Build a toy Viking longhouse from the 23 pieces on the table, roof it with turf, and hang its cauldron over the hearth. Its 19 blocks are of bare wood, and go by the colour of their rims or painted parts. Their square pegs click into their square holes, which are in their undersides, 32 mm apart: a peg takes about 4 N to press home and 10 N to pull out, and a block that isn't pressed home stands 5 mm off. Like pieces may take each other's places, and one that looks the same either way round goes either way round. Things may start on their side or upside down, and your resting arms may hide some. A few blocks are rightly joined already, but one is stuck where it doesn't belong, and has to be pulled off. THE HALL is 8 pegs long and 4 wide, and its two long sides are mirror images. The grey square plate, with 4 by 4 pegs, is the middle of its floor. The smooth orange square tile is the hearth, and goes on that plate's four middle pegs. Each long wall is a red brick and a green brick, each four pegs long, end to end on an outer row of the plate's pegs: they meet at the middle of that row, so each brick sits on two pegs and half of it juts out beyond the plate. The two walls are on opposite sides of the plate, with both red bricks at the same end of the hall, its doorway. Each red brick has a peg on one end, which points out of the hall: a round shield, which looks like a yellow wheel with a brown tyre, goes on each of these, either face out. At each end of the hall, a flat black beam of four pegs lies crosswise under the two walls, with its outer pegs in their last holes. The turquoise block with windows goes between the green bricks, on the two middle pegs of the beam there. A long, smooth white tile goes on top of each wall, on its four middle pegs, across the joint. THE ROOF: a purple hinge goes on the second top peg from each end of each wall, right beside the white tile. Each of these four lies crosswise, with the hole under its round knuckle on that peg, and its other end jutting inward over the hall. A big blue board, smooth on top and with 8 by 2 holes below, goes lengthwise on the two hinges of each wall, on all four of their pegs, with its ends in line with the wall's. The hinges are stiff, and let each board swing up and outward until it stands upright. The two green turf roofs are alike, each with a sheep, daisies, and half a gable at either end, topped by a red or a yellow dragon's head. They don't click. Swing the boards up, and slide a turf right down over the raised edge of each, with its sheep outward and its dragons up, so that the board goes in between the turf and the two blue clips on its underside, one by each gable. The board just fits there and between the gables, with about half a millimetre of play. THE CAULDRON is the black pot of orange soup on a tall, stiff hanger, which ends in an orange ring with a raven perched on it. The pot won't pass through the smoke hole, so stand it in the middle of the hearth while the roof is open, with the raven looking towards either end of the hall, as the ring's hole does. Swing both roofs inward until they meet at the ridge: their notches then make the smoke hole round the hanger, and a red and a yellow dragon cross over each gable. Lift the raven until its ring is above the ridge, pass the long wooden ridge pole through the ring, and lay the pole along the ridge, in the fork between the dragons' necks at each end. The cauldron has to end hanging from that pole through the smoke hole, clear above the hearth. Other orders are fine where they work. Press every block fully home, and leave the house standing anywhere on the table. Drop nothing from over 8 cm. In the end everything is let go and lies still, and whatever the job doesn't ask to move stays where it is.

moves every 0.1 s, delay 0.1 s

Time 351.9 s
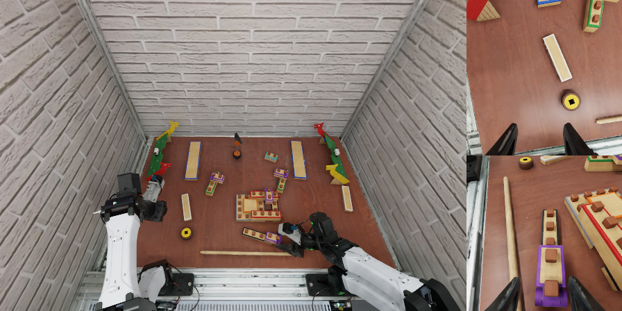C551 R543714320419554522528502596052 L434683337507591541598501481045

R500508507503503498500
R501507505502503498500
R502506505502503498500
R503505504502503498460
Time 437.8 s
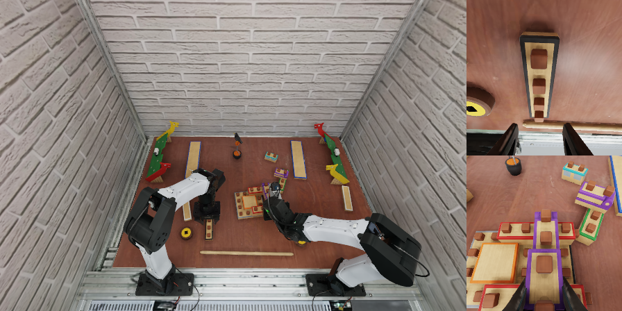C551 R540707358490560579599501512031 L477714335500597476600501503044

R502502499
R502501499
R502501499
R502501499
R502501499
R502501499
R502501499
R501501499
R502501499
R502503499
R501505499
R501506499
R500506500
R500505500
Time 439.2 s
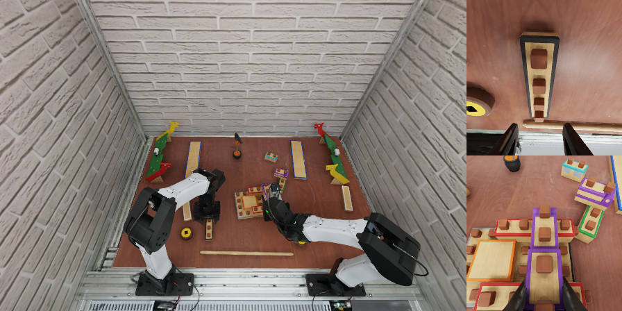C551 R541708358490561579599500513031 L477714335500597476600501503044

R500506500
R501506500
R501507499
R500507500
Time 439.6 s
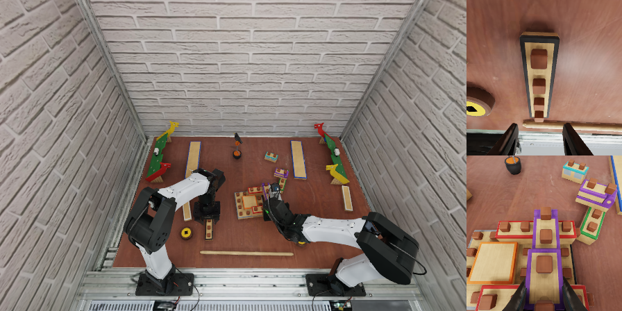C551 R540708358489560579599501512031 L477714335500597476600501503044

R500507500
R500507500
R501507499
R501507498
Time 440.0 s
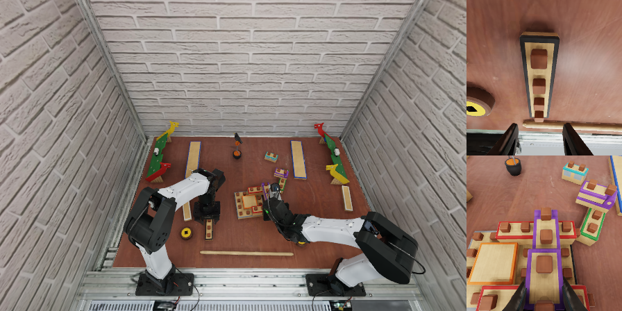C551 R540708359489559580599501512031 L477714335500597476600501503044

R501507498
R501507498
R501507498
R501507498
R501506498
R501506498
R502506498
R502506497
R502506497
R501506497
R501506497
R501506497
R501506497
R501506498
R502505498
R502505498
R502505498
R503504498
R503504497
R503504497
R503504497
R503504496
R503504496
R503504495
R503503495
R502503495
R502503495
R502503496
R503503496
R503503497
R503503497
R503503498
R502503498
R502503498
R502502498
R502503498
R502502498
R502503498
R502502499
R503502499
R503502499
R504502498
R504502498
R505502498
R505502498
R505502497
R505502497
R506502496
R506502496
R505503495
R505503495
R505503495
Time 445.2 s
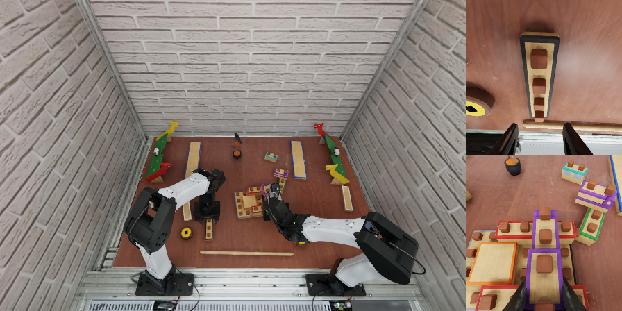C551 R540708359490559580599501512031 L477714335500597476600501503044

R504503494
R504504494
R504504494
R504504494
R503504494
R503504494
R504505494
R503505495
R503505495
R503505495
R502505495
R502506496
R502506496
R502506497
R502506497
R502506498
R502506498
R502506499
R502506499
R502506499
R502505499
R502505500
R502505500
R502505499
R502504499
R502504499
R503504499
R503504499
R504504499
R504504499
R504503498
R504503498
R504503497
R505503497
R505503497
R505504496
R504504496
R504504495
R504504495
R504504494
R504504494
R504504494
R505504494
R505504494
R504504495
R504504495
R503505495
R503505495
R503505495
R502505495
R502505496
R502505496
R501505497
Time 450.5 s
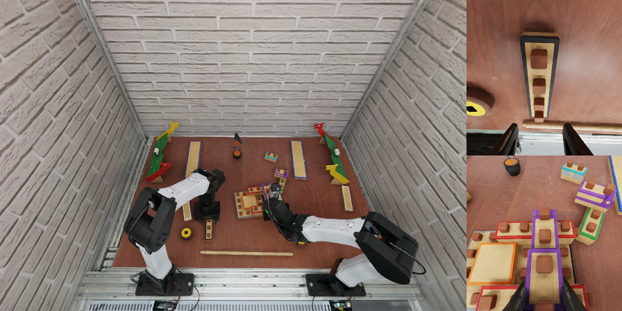C551 R540708359490559580599501511031 L477714335500597476600501503044

R501505498
R501505498
R501505499
R501505499
R501505500
R502505500
R502505500
R502505500
R502504500
R502504500
R501504500
R502504500
R502504500
R503504500
R503504500
R503504500
R503504499
R504504499
R503503498
R502503498
R502503497
R502503497
R502503496
R501504496
R501504495
R501505495
R502505495
R502505496
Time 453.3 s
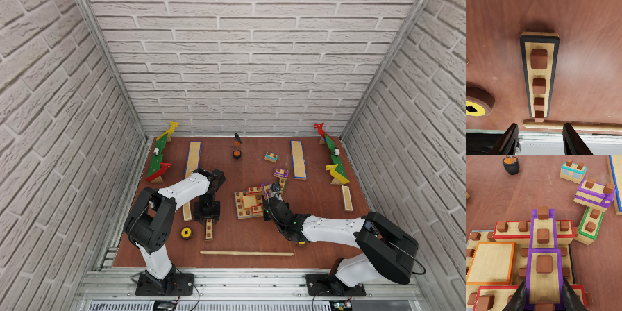C551 R541709359490560580599501512031 L477714335500597476600501503044

R501506495
R501506495
R500506495
R500507495
R500507495
R499507496
R500505500
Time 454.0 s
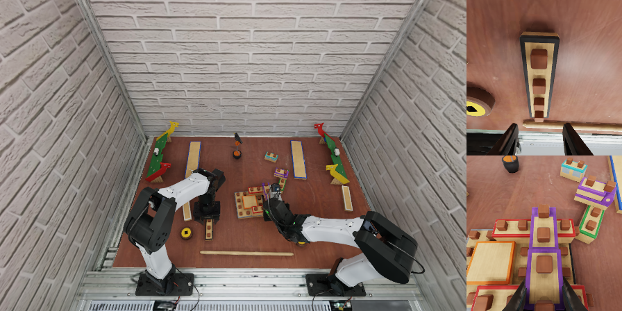C551 R541709358490560579599501512031 L477714335500597476600501503044

R500506500
R500506500
R499507498
R500506497
R500506496
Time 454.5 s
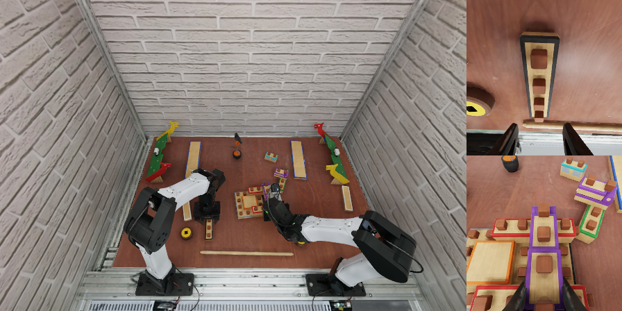C551 R541710359491560579599500511031 L477714335500597476600501503044

R501507496
R501507496
R501508496
R501508496
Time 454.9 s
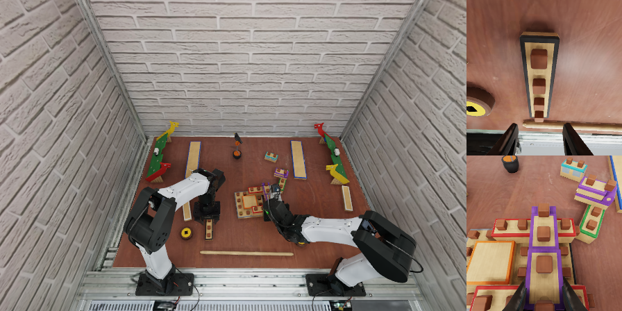C551 R541710359490560580599501511031 L477714335500597476600501503044

R501508496
R501508496
R501509496
R501509496
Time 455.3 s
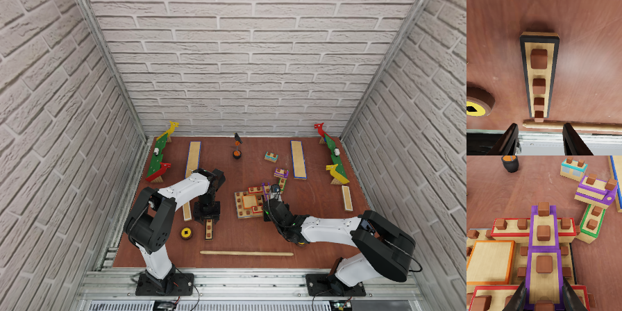C551 R541711359490560580599501511031 L477714335500597476600501503044

R501509496
R501509496
R501509496
R501508496
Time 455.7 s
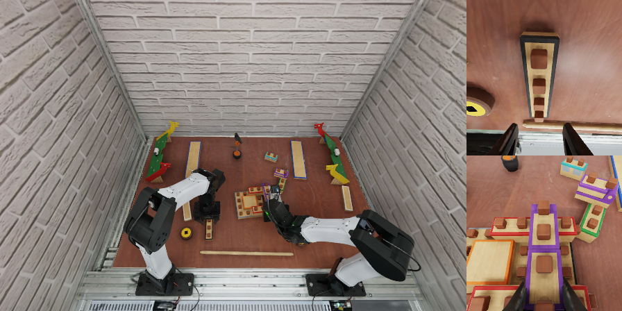C551 R541711358490559580599501511031 L477714335500597476600501503044

R501509496
R501509496
R501509496
R501509496
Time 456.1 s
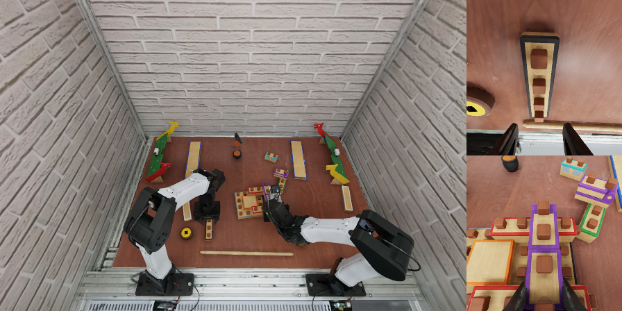C551 R541711358491559580599501511031 L477714335500597476600501503044

R501509496
R501509496
R501509496
R501510496
R501510496
R501510496
R501510496
R500500500500500500490
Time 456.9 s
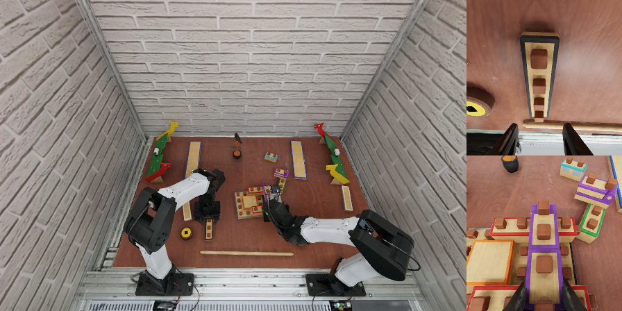C551 R541711358491559580599500511031 L477714335500597476600501503044

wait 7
R502504497498500499490
R504508495496499498490
R509517488492499494490
R514527481487498491490
R518537473482497488490
R525547466478496484490
R530556458473496481490
R535564452469495478490
R538568449468495477490
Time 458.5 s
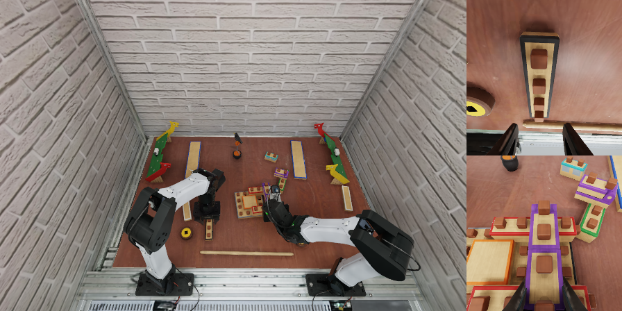C551 R541711358491560580599500511031 L477714335500597476600501503044

R539571446467494476490
R538568447468494477490
R539567447468494477490
R538567448468494477490
R538567447468494477490
R535562451470494479490
R532558455472495481490
R525545465478496485490
R517533474484497489490
R510522483489498493490
R503509493495499497490
